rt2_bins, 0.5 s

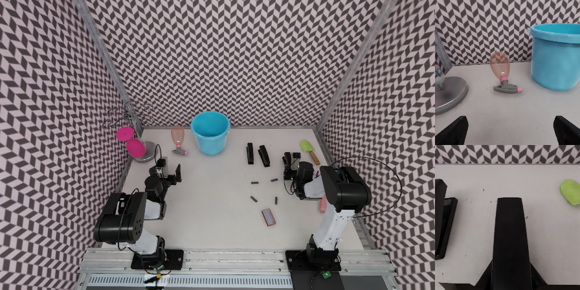R 434 -312 30, 87 2 -49, 2 -100 0, 31. L 372 300 133, 98 -7 -16, -8 -100 -2, 93. Camera -120 53 885, 64 2 -77, 1 -100 -2

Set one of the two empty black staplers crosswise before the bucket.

0 81 135 128 129 128 160 204 127 120 123 130 130 107 0
